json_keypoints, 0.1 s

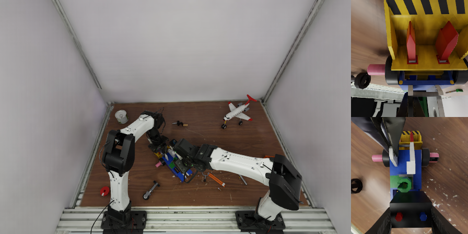R 232 37 115, 35 31 -88, 66 -75 0, 54. L 291 130 74, -37 -32 -87, 66 -75 0, 6. Camera -110 37 879, 64 3 -77, 1 -100 -4
{"right": {"points": [189.9, 0.0, 220.6, 207.0, 65.2, 114.6, 256.2, 9.7, 114.4]}, "left": {"points": [334.6, 168.7, 179.1, 299.2, 120.6, 74.2, 281.9, 140.2, 74.3]}}

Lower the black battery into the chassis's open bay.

{"right": {"points": [191.5, 0.3, 213.9, 212.1, 60.5, 107.4, 253.6, 13.1, 107.3]}, "left": {"points": [334.7, 168.7, 179.1, 297.2, 122.9, 74.2, 284.0, 137.9, 74.3]}}
